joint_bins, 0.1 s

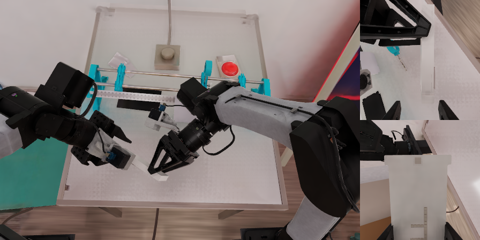R joints 35 108 67 -53 -67 -3, 168 0 114, -56 74 -38, 20 -32 -92, 54. L joints -30 81 58 -49 32 93, 211 83 134, -4 -59 -80, -79 51 -34, 44. Camera 11 -17 701, 43 -6 -90, -3 -100 5

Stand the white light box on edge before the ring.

128 128 128 128 128 128 118 126 129 127 132 127 126 120
